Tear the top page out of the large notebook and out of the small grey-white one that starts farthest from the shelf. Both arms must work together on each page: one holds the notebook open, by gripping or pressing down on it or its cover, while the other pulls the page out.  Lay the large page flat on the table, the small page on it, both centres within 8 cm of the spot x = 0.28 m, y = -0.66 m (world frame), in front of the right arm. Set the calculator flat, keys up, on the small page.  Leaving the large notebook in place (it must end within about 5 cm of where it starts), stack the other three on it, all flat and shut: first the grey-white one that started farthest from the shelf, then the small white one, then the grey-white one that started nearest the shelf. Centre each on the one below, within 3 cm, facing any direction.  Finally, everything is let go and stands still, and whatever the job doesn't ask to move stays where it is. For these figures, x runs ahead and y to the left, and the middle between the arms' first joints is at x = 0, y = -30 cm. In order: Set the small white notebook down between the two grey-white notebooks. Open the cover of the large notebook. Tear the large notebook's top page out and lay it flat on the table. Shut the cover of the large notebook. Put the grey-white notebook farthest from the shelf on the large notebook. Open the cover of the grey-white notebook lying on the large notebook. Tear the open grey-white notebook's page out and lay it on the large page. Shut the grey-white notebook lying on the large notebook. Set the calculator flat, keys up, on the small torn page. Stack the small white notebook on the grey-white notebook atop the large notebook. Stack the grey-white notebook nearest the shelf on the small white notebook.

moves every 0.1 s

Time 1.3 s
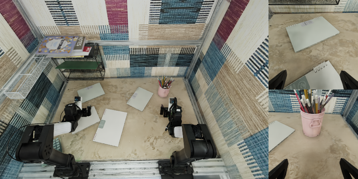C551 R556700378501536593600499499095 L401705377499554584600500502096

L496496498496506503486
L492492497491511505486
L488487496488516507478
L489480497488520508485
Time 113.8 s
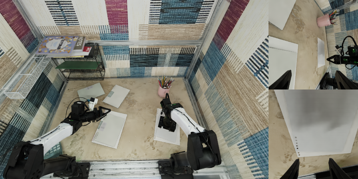C551 R544708336499600498594501466055 L452687354580542544550414491079

hold
L487504491498504506500
L475507484497509512500
L477505483497509511500
L475509475496512512492
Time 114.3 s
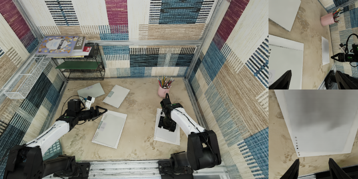C551 R544708336499600498594501466055 L445686353577549541558419488078

L473516466493514514492
L474516467493514512495
L471514465493514512494
L471516461492515512494
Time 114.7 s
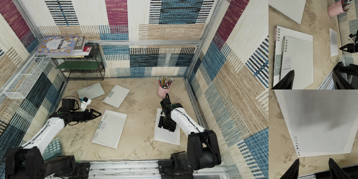C551 R544708336499600498594501466055 L437687349573559534567427484069

L470516461491515512500
L469516460490515512494
L468517459490515513494
L465517458490515513500
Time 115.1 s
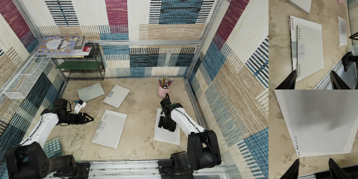C551 R544708336499600498594501466055 L424689341566571524575438477061

L464516457490515513494
L464515457490515513494
L465514457490515513500
L477511464491512509500
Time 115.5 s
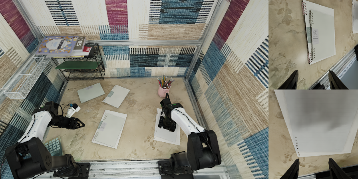C551 R544708336499600498594501466055 L411692333557581515581449471055

L477510464490512508500
L474510464490511508500
L466510462489511510500
L477509468490509507500
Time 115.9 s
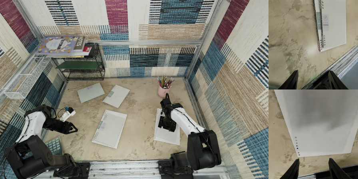C551 R544708336499600498594501466055 L401694327547588509584458466055

L478509466490511507500
L476509465490511507500
L468509462489511508500
L478507468490509505500
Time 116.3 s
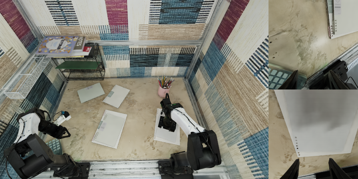C551 R544708336499600498594501466055 L391696320537593503586467460055

L479508468490510505500
L477508466490511506500
L471510463489511507500
L480508469490509505500
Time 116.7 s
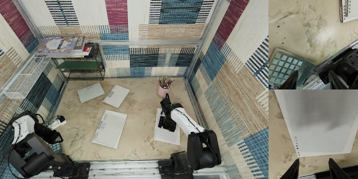C551 R544708336499600498594501466055 L381697313527596497585475454055

L479509470491510505500
L475510470491510507500
L469512466491510508500
L480511473492509505500
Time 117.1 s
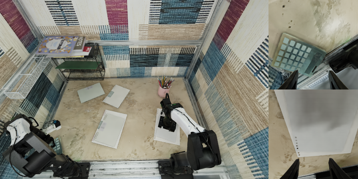C551 R544708336499600498594501466055 L371699307515599493584484448055

L480513473491510505500
L479516471491511506500
L476518467491510507500
L474520466490511508500
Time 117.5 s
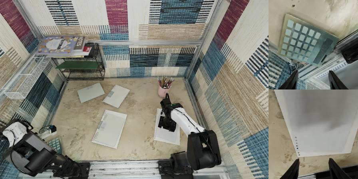C551 R544708336499600498594501466055 L361701301502599488581491442055

L475519469491512509500
L477518473492512508500
L485515478493509505500
L489513482494508505500
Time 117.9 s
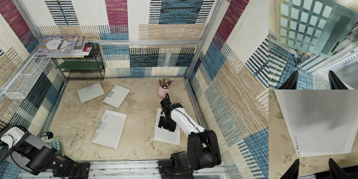C551 R544708336499600498594501466055 L353705295490598484575497434055

L493513484495507504500
L496513484495505503500
L497511485495504502500
L499510486495503501500
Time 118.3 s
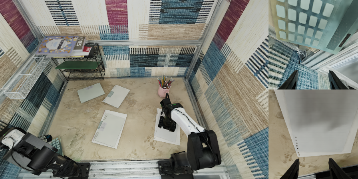C551 R544708336499600498594501466055 L349707293483597484571501430055

L501510487496503500500
L502511487496502500500
L503511487496502500500
L504510488496502499500
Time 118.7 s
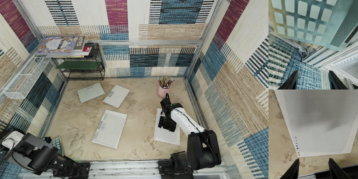C551 R544708336499600498594501466055 L346708292477596483568503427055

L507509489496501498500
L509508490497500497500
L511508491497499496500
L512508491497498496500
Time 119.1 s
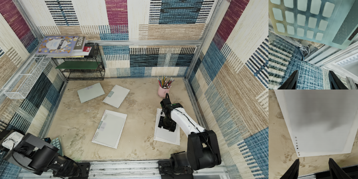C551 R544708336499600498594501466055 L345708291475595483567504426055

L512508491497498496500
L513508491497498495500
L511507492497498496500
L508504495498498497500
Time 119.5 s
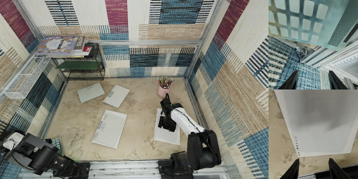C551 R544708336499600498594501466055 L347710290477596481568502426055

L506503497
L504501498
L502501499
hold
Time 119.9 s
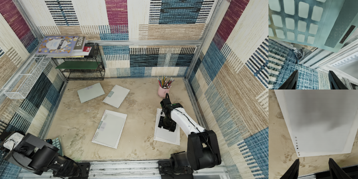C551 R544708336499600498594501466055 L348710289479596480568500427055

hold
hold
L500514499500499500492
L500528499500497500492
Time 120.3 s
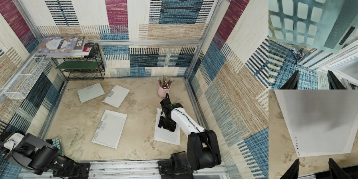C551 R544708336499600498594501466055 L349712289480596480569499427050

L500531500500498500495
L495525502
L490516505502499504500
L490514505502500504500
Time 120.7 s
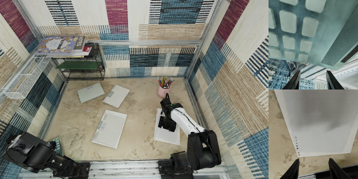C551 R544708336499600498594501466055 L350719288482596479570498429047

L499511509
L507509512
L518506518
L525504523
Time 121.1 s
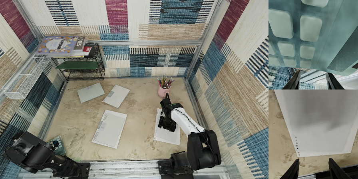C551 R544708336499600498594501466055 L351722289480595478570498429047

L528501524
L530500523502497500500
L531501522501496499500
L533502521501496499500
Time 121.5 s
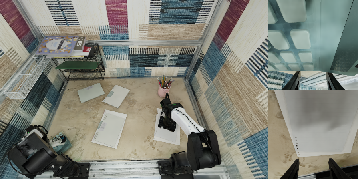C551 R544708336499600498594501466055 L361722299477595479568500427047

L534502519501495499500
L535501516501494499500
L536501513501488498500
L538501509501481498500
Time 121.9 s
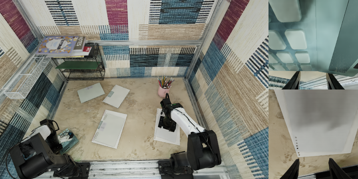C551 R544708336499600498594501466055 L369722304477595479569501428047

L540501508501476498500
L541501509501474498500
L541501511501472498500
L539501514501472497500
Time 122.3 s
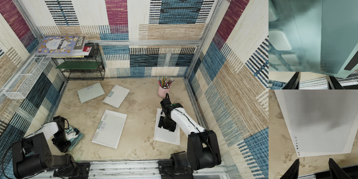C551 R544708336499600498594501466055 L382722306481595474583501444047

L537499519502471498500
L537499522502471498500
L537499524502471498500
L536499525502471498500
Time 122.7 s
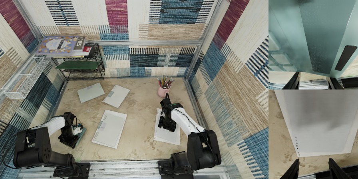C551 R544708336499600498594501466055 L390722311486595471592502462047

L534499526502472498500
L532500527502473498500
L530500527501475498500
L528500527501477498500
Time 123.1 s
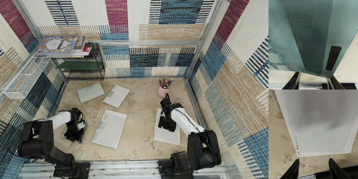C551 R544708336499600498594501466055 L399722319493595469599504488047

L521500520501483498500
L514500513501489498500
L509500507500494498500
L507492502500497498500
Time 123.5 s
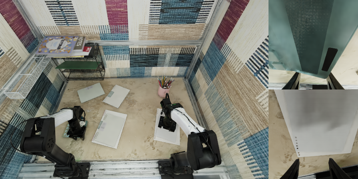C551 R544708336499600498594501466055 L402722322496595470600504499047

L506483499
L505476495
L505470494
L505477495
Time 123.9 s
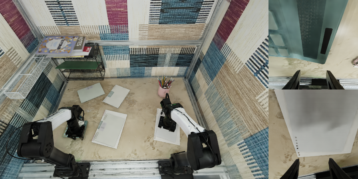C551 R544708336499600498594501466055 L403717320497595470600504501047

L505485497
L505493498
L505495501
L505496503
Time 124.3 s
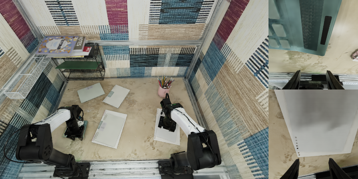C551 R544708336499600498594501466055 L403715319497595469600504501047

L505496504
L504497503
L502498502
hold
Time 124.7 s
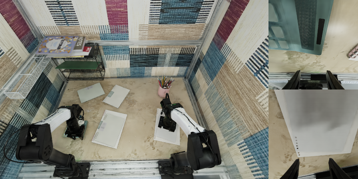C551 R544708336499600498594501466055 L404714320498595470600502500047

hold
hold
hold
R485496501501498503500 L491493507503500497500
R470493501502497506500 L482486514505500494500
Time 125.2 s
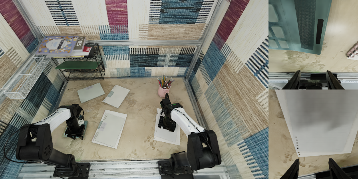C551 R544708336499600498594501466055 L404714320498595470600502500047

R457490502502497509500 L474480519508500492500
R466492502501499508500 L480485514506502494500
R466493503501501508500 L481490512505504494500
R462495502500501508500 L478493514505505493500
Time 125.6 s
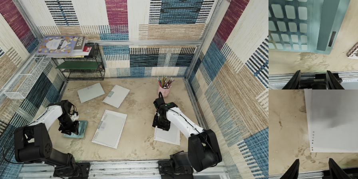C551 R534705337493600501596507471055 L396708326505597477600496503047

R454495502500500509500 L472493520507504491500
R464497502499501508500 L477497515505503493500
R464498504499502508495 L479503515505504493504
R461499504500501508495 L478506517506504492500
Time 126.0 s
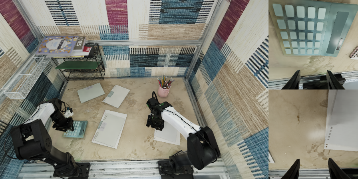C551 R522703336486599501595514473053 L388706331511598483599489503048

R452498504500500508500 L472507524507504491500
R463499504500500507500 L477506519507503493500
R463499505500501507500 L479511520509504493500
R460499505500501507500 L479516521510504492500
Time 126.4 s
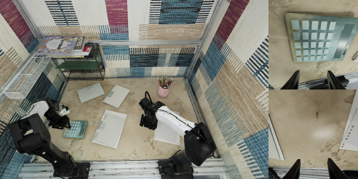C551 R511702337480598501595519476050 L381708335519597487598482502050

R452499504500500508500 L473521526511503491500
R462499504500500507500 L478517522509502493500
R463500505500501507500 L488510515508503496500
R460500505500501507500 L496504510506503498500
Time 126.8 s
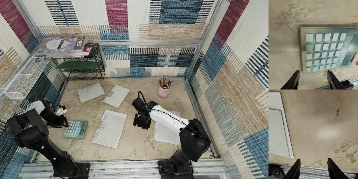C551 R499701338475597502594525478050 L374713340526596492597474501050

R451501505501500508500 L498502507505502499500
R461501504500500507500 L498502506504501500500
R461501504500500507500 L497502506504501500500
R458501505500500507500 L497502505
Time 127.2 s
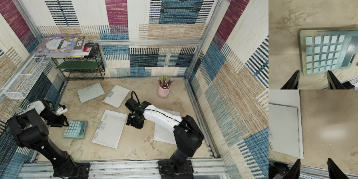C551 R489701338470595502593530479050 L374713341526596495596474499050

R450501504501499508500 L498502502
R461502503501500507500 L499502501
R461502504500500507500 L500502499
R458502505500500507500 L500502499
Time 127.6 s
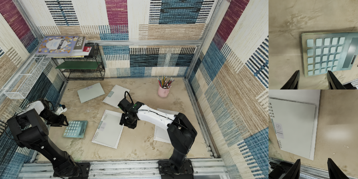C551 R477701338465594503592534481050 L373713342526596497596474498050

R449502505500499508500 L501502498
R460503502500499507500 L501501498
R461504502500499507500 L501501498
R459504503500499507500 L501502498
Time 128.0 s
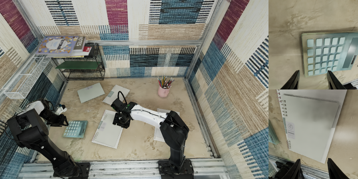C551 R465701340460592503590540483050 L373713342526596497597474498050

R449504504501498509500 L501501498
R459504502500498507500 L501501498
R459505501500499507500 L501501498
R457504503500499508500 L501501498
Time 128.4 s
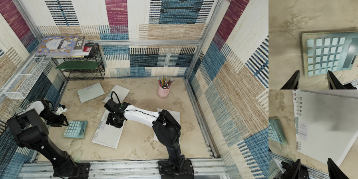C551 R454701340456590503589544485050 L373713342526596497596474498050

R449506503500498509500 L501501498
R460506501500498507500 L501501498
R460507500500498507500
R457507501500498508500
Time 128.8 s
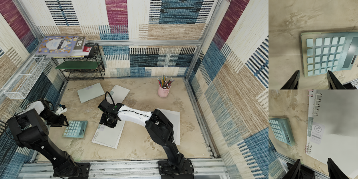C551 R442702341450587503586550487050 L374713342526596496596473498050

R448507503501497510500
R459508501500498508500
R460509499500498508500
R457509500500498508500
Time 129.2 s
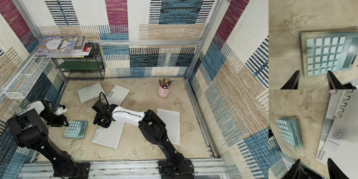C551 R430703342445584503583555489050 L374713342526596496596473498050

R451508502501497510500
R459510500500497508500
R466511498500497507500
R470510499500497507500
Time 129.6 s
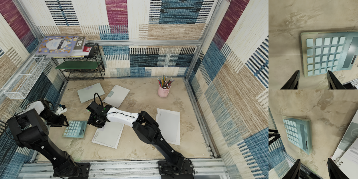C551 R421705342441580502580559491050 L374713342526596496596473498050

R470509500500497508500
R472509499500497507500
R475509498500498506500
R478507497500498506500
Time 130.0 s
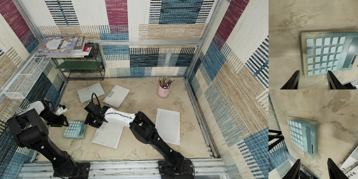C551 R414706343437578502577563493050 L374713342526596496596473498050

R480507497500498505500
R481507497500498505500
R480508498500498505500
R481509497500498505500
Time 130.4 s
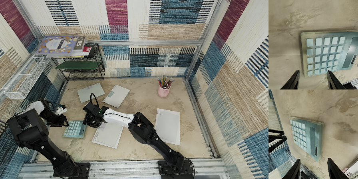C551 R411706343435576502576565494050 L374713342527596496596473498050

R484509497499498504500
R487508497499498503500
R489507497499498503500
R491507497500499503500
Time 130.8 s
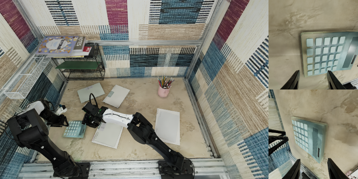C551 R410706343434575502575566494050 L374713342527596496596473498050

R492508496
R492509497
R494510496
R497510497
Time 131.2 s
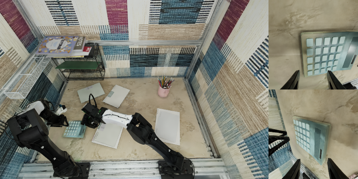C551 R408707342432574502573568495050 L374713342527596496596473498050

R499506498
R500503499
hold
R501502500
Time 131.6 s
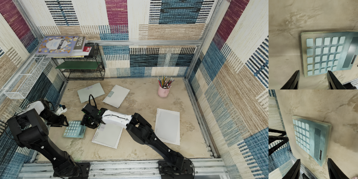C551 R407708342432573502573568495050 L374713342527596496596473498050

R502502500
hold
hold
hold
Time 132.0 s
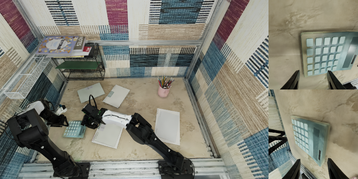C551 R407708342432573501573568495050 L374713342527596496596473498050

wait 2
R496509496 L501508499500501495500
R492518493 L501516499499501490500
R493518493 L502515499500501490500
R494519494 L504513502501502493500
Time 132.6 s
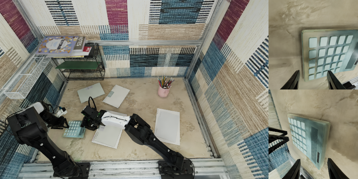C551 R406713340433574500574567495050 L373718340533594493594467501050

R496515499 L506509505504502497500
R494509503 L505509505504502499500
R494508503 L504511505503502499500
R490505503 L501509507503502500500
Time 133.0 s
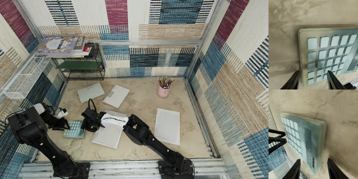C551 R405716339433574500574567494050 L374720339535593493594465500050

R487501503 L501510507503502500500
R484496503 L501507506502502500500
R487496501 L501504506502502500500
R490497501 L501502506503502500500
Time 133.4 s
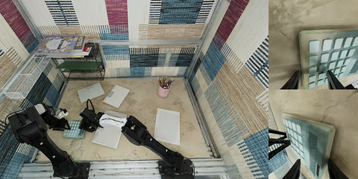C551 R401717340432573500573568495050 L374722339535593493594465500050

R491496502 L501502506503502500500
R491497502 L501503506503502500500
R490497502 L501502506503502500500
R490497502 L500502506
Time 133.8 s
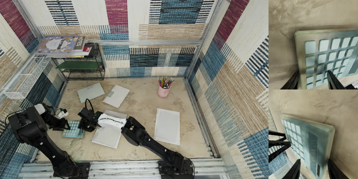C551 R400718340433575499575566494050 L374722339535594493594465500050

R491496501 L500502506
R491496500502501502500 L500503505
R491496500502501503500 L501502505
R491496501502501503500 L501502505
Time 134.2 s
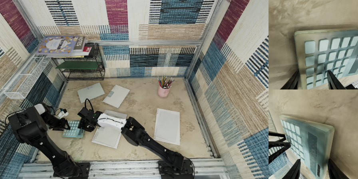C551 R400718340434575499575565493050 L374722339535594493594465500050

R491496500503501503500 L500502505
R491496500503500503500 L501502505
R492496500502500503500 L501502505
R492496500502500503500 L501502505
